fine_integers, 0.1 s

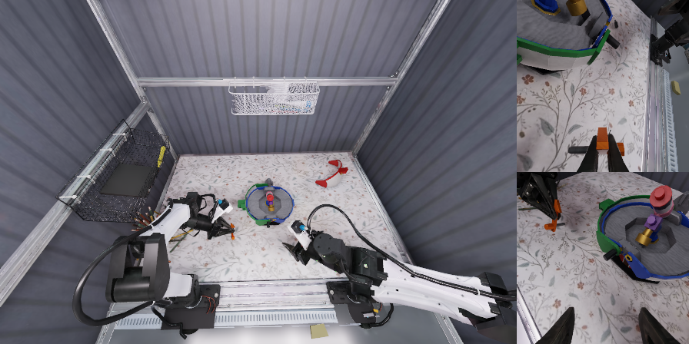R 156 -60 149, 57 62 -54, 74 -68 0, 59. L 209 167 106, -5 -84 -54, -81 -28 51, 7. Camera -59 56 792, 64 -1 -77, -2 -100 -1
15576,-6046,14909,-22493,-9882,-12321,5947,20930,16696,10598,19266,-10275,4993,698

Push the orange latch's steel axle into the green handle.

15579,-6042,14926,-22495,-9872,-12318,5982,23719,15890,11627,17218,-12221,7705,0
